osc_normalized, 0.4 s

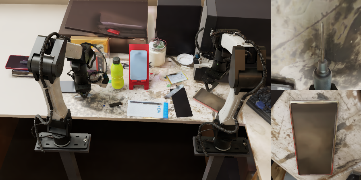R 247 -304 113, 1 0 -100, 79 -62 1, 93. L 244 260 26, -1 0 -100, -97 -24 1, 15. Camera -661 4 1019, 69 2 -73, 3 -100 0

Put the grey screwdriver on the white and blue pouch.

[0.000, 0.000, 0.000, 0.000, 0.000, 0.000, -1.00, -0.059, -0.315, 0.135, 0.003, -0.014, -0.061, 1.00]
